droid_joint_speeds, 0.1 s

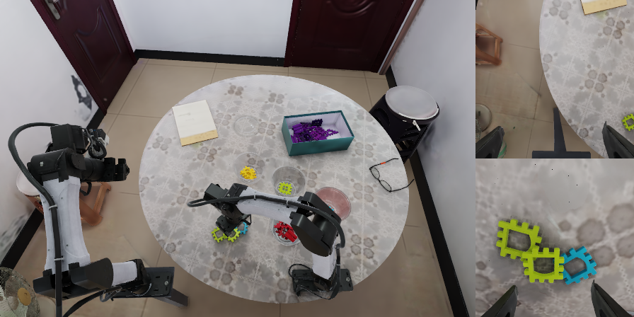R joints 58 107 76 -56 1 14, 187 -8 66, 4 6 -100, 70 -71 -1, 69. L joints 13 77 99 -85 7 10, 271 356 319, 47 -1 -88, 2 -100 3, 92. Camera -136 -34 980, 56 0 -83, -2 -100 -2

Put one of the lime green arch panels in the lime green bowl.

[0.08, 0.00, -0.05, 0.03, 0.02, 0.07, 0.23, 0.00, 0.00, 0.00, 0.00, 0.00, 0.00, 0.00]
